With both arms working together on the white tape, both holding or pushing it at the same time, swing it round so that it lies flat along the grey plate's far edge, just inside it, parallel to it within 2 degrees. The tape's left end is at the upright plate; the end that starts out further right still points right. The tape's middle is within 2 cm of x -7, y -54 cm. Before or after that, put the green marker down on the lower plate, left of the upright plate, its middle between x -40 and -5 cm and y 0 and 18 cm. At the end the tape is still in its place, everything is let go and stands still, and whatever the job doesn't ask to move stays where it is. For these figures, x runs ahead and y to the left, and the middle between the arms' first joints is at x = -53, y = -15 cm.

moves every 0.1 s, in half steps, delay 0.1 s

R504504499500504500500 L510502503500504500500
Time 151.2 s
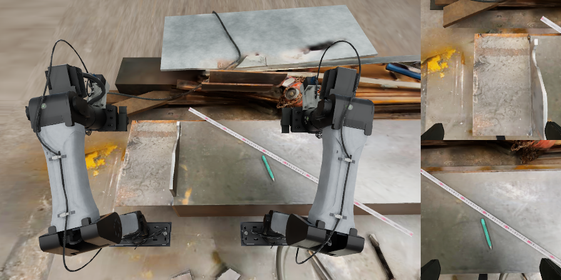C561 R568641341502587549600500498092 L428641342501587549600498501092

R508508497500508500500 L519502505502508499500
R519518492502520499500 L541506511503518500500
R530522489504532499500 L564508516506528501500
R539524482506542501495 L578510518507534499494
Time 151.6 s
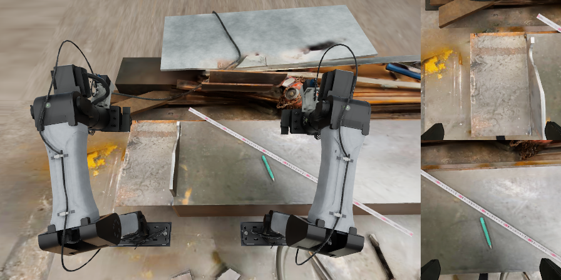C561 R569645341504588547600500492092 L434643344505588548600498494092

R542524480507546499495 L582512517510536500494
R535518483507540499500 L568506513510532497500
R535520483504540499500 L570506509510534497500
R539522485506544498500 L579508510512538496500
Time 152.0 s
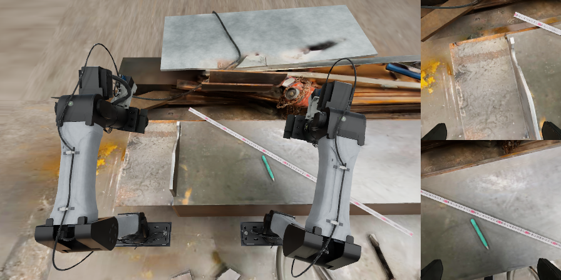C561 R575651338514588546596499472088 L444647348513587548598498478087

R535520486506540498500 L576508507510536497500
R538520483506542498494 L576512507509538495492
R540520484506544498494 L580514511512540496492
R536518484506540498500 L572514507509538495500
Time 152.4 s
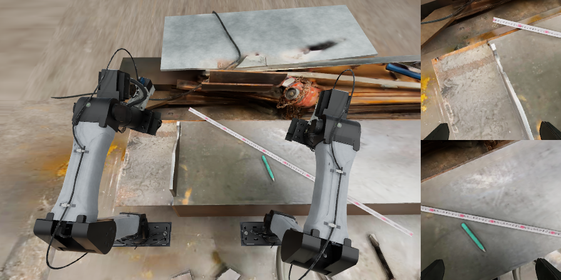C561 R580656336523587543589499454082 L456651351522584549592498461080

R538520483506542498500 L576520507508540494500
R540522484508544497500 L581524510508542494500
R536518484508540497500 L575524508506538495500
R538520483508542497495 L577530508503540495493
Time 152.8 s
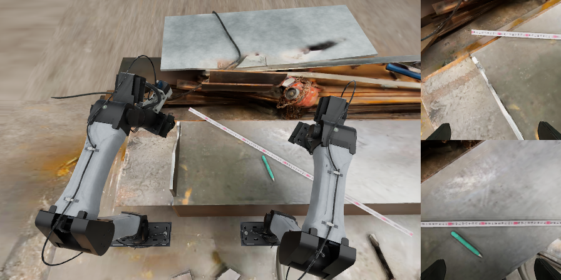C561 R585662334531587537579498438082 L467655353532582547584498446080

R539522482508544497495 L580532511505542494493
R536518482508540497500 L575530508503540495500
R538520483506542495500 L576534507503542495500
R540522484506544495500 L580534508505544494500
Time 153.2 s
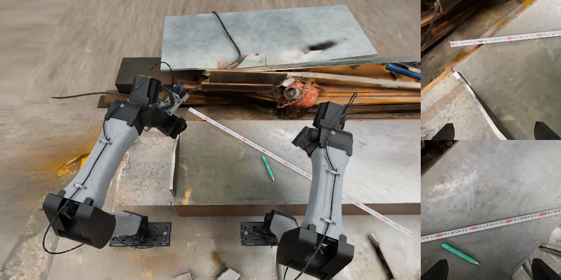C561 R590667331538587531566498425078 L477660356541581543574498432074

R536520484506540495500 L573532506504540492500
R538524483506542495494 L576536504502542493493
R539528485503546495494 L581536506504546492493
R536526484502542496500 L575532502504542492500
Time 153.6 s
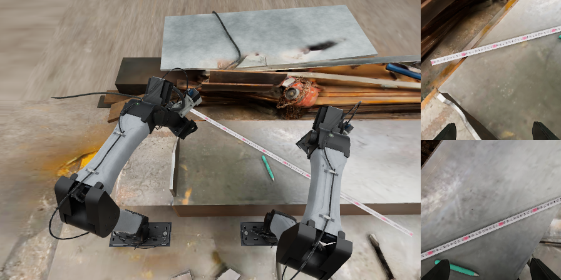C561 R594672329545586524550498414072 L488667359550579536560498420067

R539530485503542495500 L575534502504544492500
R540530484505544494500 L581534503505546491500
R536528484503540495500 L574530503504542489500
R536530484503542495495 L576528504504542489493
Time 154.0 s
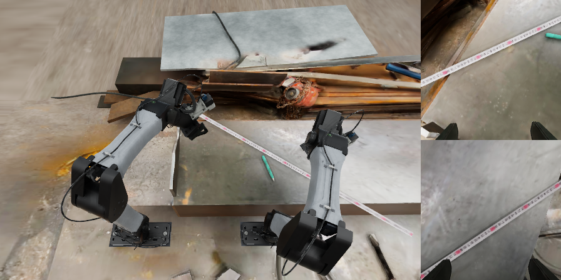C561 R599678327549586515533498405072 L498676360557578525545496411067

R539532485503544495495 L582522507507544487493
R535528486503540495500 L579512510509542485500
R535530483502542493500 L581508513510544484500
R538530483502544493500 L585506518512546483500
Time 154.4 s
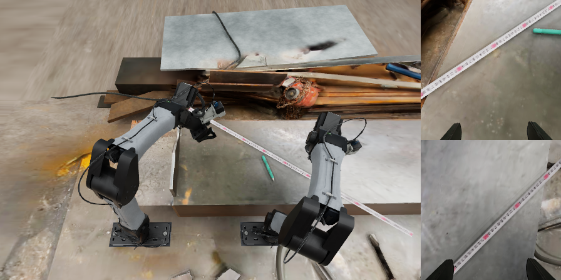C561 R603683325552585506514498401068 L506684361562578513529493405061

R533528484502542493500 L581502516512542483500
R533530484502542493494 L581510513510544484493
R536532484504544492494 L585512515509546483493
R533530484502540493500 L578508512509542483500
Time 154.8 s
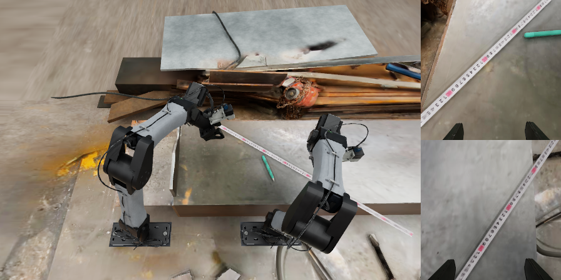C561 R608689323553585495494497400062 L517690365566575503511494401054

R532532483501542492500 L579516507506544482500
R533534484503544490500 L582518507506546482500
R531530488503540490500 L576512509506542482500
R530532487503540490495 L575518505506542482492
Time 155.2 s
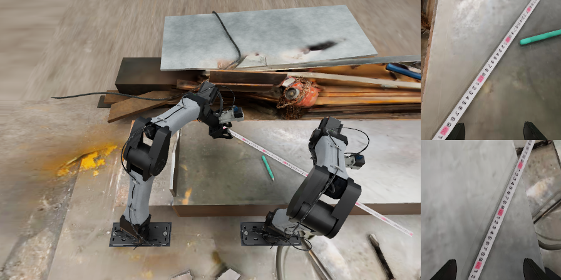C561 R612696320551584483475496403062 L527698367568573489493492401054

R530530489503540490495 L572514507507542479492
R528528491503540490500 L570514509507540479500
R524512499505528491500 L552504502506530482500
R524502504507524489500 L546500500506526482500
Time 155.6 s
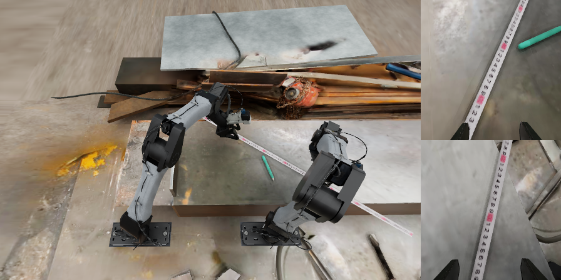C561 R613703317547584473459493409058 L534705368567571478477492403047

R525500509506522488500 L544494501506524482500
R525502509506522488500 L545496503505524484500
R525500509506520488500 L542502498503522485500
R525496509506518488500 L538500496505520486500
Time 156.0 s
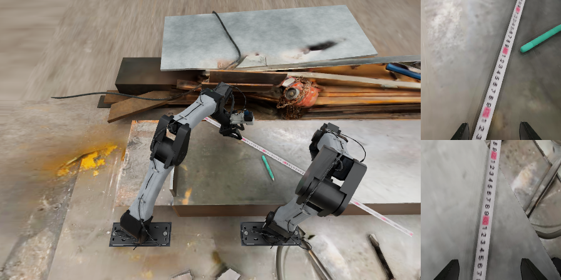C561 R614706317545584469451494413058 L538707370567569473469493405047

R524494512504514489500 L532496495505518486500
R521494511504512489500 L533494497505516486500
R521494511504512489500 L533496497503516485500
R520496510504512489500 L532498495502516486500
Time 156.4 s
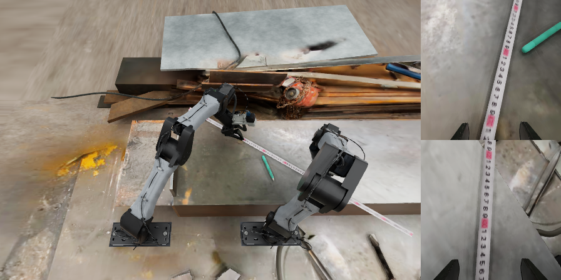C561 R615707317544583467447495416058 L540708370566569470464494407047

R520494510504510492500 L528496493500514487500
R520490510504508492500 L523492494503510488500
R520488512504506492500 L522486493503508488500
R517488512504504492500 L518484491501508489500
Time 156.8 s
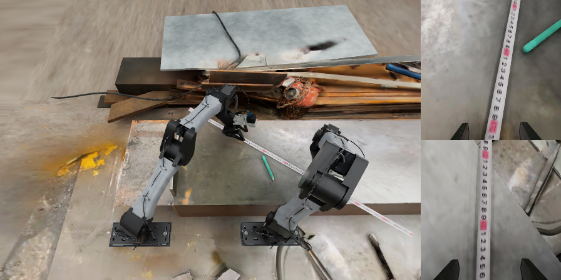C561 R615708316544583466444495417058 L541710370566568468462493408047

R516488510504504492500 L518484491501508489500
R516488510504504492500 L519484492501508489500
R515490509502502493500 L518488494500506490500
R511494504 L511496494499504493500
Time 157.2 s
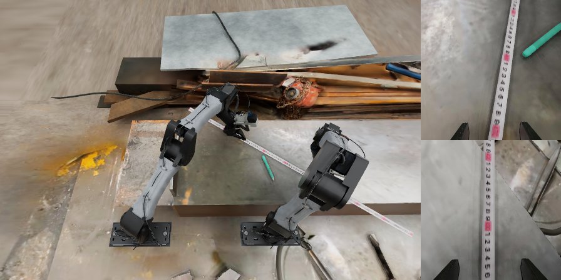C561 R617707318545583466443498418058 L543708370568566467459497409047

R506496501 L503502495
R504498502 L498504497
L496506498
L497506500
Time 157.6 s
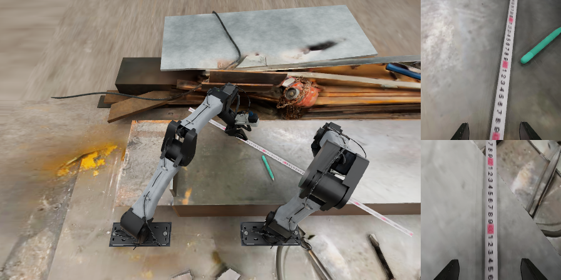C561 R617706318546582466443498418058 L544707369569564466458497409047

L496506498
L497506500
L497504500
hold
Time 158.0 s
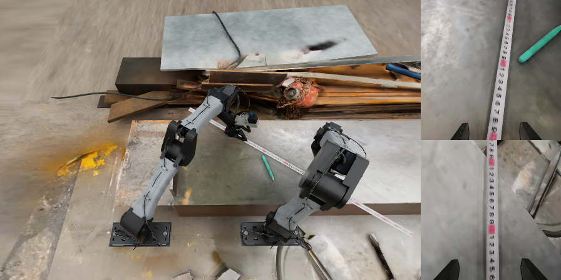C561 R617706318546582466443499418058 L544708369568565465458496409047

hold
L500496503
L500496503
R500506497 L503502500
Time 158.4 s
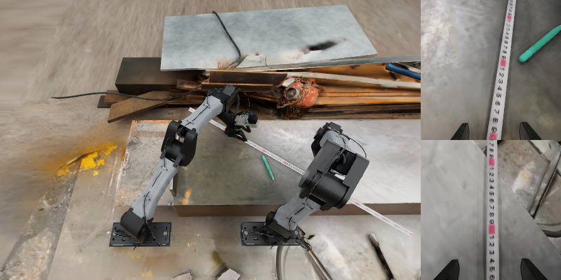C561 R617706318546582466443499418058 L544709369568565465458496409047

R502512496 L506506498
R504526489 L511516489
R502540480 L519522482
R495538474492498506500 L516508482
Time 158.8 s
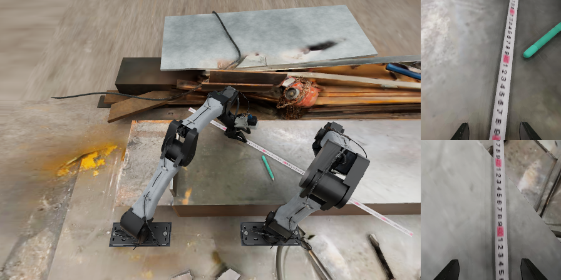C561 R620708320548582469441504419058 L545715368568565465458496409047

R488540469489496509500 L519494485
R490538475492496506500 L515492493
R490540475491496507500 L512496493
R487536474491496507500 L510500490
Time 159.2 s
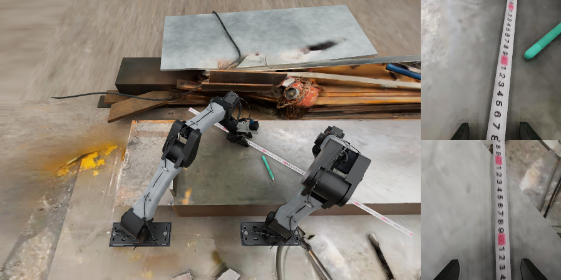C561 R621713318548582469441503419058 L547717367569563465458497410047

R486532478491496507500 L507504489499498506500
R484530480492496506500 L504510489501498507500
R484530480492496506500 L504516489499498508500
R484528480492496506500 L504518489499498508500
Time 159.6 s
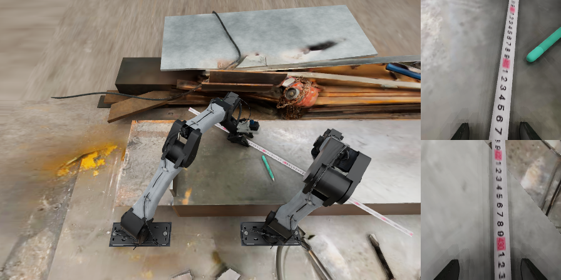C561 R621716317548582469442503419058 L548717366570562466458498409047

R484524480492496506500 L501520489499498508500
R484522480492496506500 L500524490499498511500
R485520481492496506500 L499526488499498511500
R485520481492498506500 L497526490499498511500
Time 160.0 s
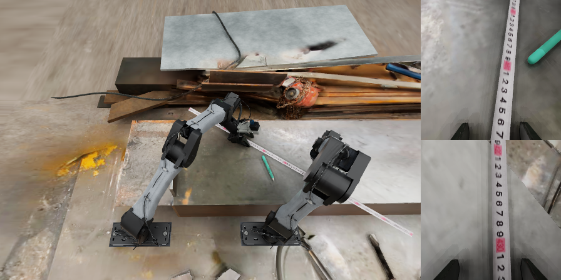C561 R621717317548582469442503419058 L548717366571561466458499409047

R484520480492498506487 L497526490498498514489
R484520480492498506487 L497526490498498514489
R482518481493498508494 L495526491500498513494
R481518482492498509500 L495524494500498513500
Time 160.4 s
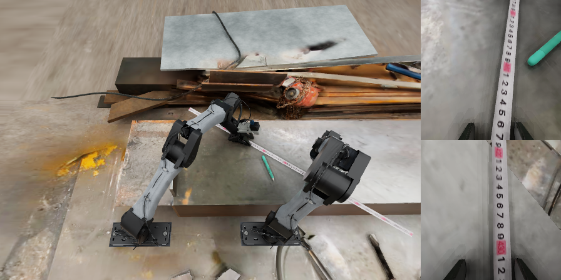C561 R622717317549581468442503419045 L549717366572561466458499409036

R481518482493498508500 L494524492498498514500
R482518484493498508500 L494524492500498513500
R483518485495498509461 L497522492499498511479
R483518488496498511461 L497522492499498511479
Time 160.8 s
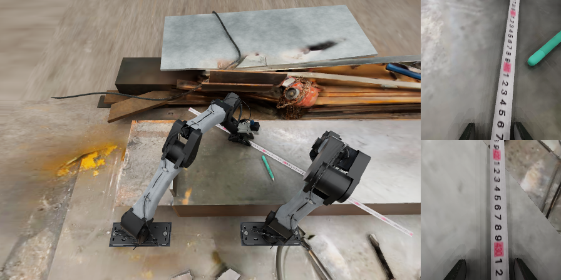C561 R622717315550580466442501418022 L549717366571561466458499409025

R486516498502498509484 L495522494499498511491
R486516498502498509492 L494522495499498508500
R485516497500498510492 L494522495499498508500
R485516497500498510492 L494522495497498510500
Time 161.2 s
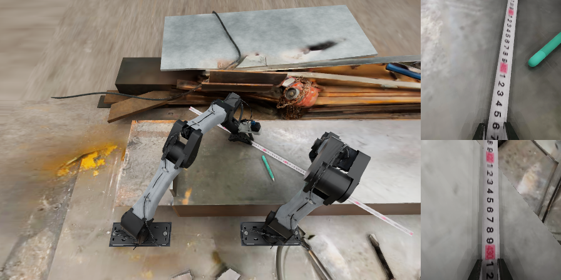C561 R622717315550580466443501418015 L549717366571562467458500409018

R486516498502500509490 L495520497498498507500
R486516498502500509490 L495520497498498507500
R486516498502500509490 L495520497498498507500
R485516497502500509490 L495520497498498507500
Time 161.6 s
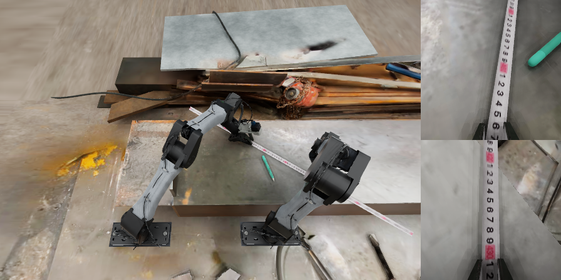C561 R622717315550580466443501418015 L549717366571563467458499409018

R485516497502500509490 L495520497498498507500
R486516498502500509490 L495522497498500507500
R485516497500500510490 L495520497498500507500
R485516497502500509490 L495520497498500507500
R486516498502500509490 L495520497498500507500
R485516497502500509490 L495520497498500507500
R486516498502500509490 L495520497498500507500
R485516497502500509490 L496520498
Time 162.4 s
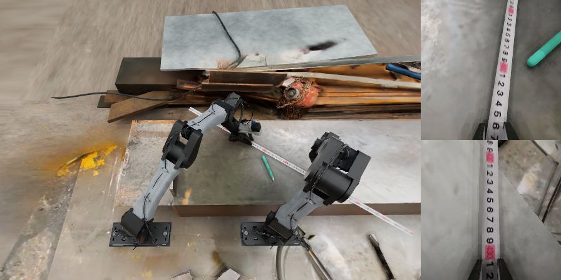C561 R622717315550580466443501418015 L549717366570563467458499409018

R485516497502500509490 L496520498
R485516497502500509490 L496520498
R485490497502500509490 L496514498
R485466497502500509490 L496508498
R491460505503498508490 L498508501497498502500
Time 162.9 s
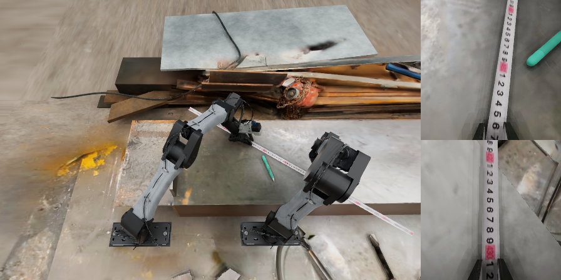C561 R621717313548580463442498419015 L549717365569564466458497409018

R504454522508496504490 L503508508
R520456542510490500490 L507508512503494500500
R530458555512486499490 L511510517503492500500
R540464570512482499490 L515512519503490500500
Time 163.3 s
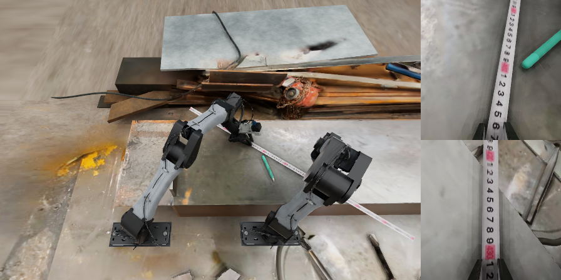C561 R621715314546580463442496419015 L549716365570563466459496409018

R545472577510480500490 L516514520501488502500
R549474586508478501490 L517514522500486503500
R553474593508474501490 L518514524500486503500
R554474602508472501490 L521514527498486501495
